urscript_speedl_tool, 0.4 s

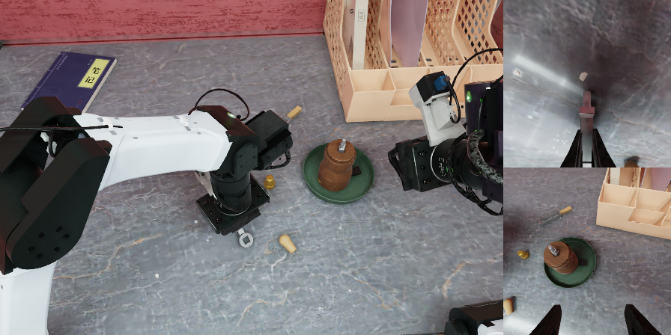R 241 543 396, -22 72 66, 95 0 31, 57. L -27 695 351, 3 100 -1, 82 -1 57, 10. Camera 714, 0 83 56, 100 0 0

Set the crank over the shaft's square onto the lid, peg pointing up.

speedl(in_tool([0.000, 0.000, 0.000, 0.00, 0.00, 0.00]), a=5) # right
rq_move(96) # right
speedl(in_tool([0.000, 0.008, -0.112, -0.10, 0.40, 0.28]), a=5) # left
rq_move(255) # left
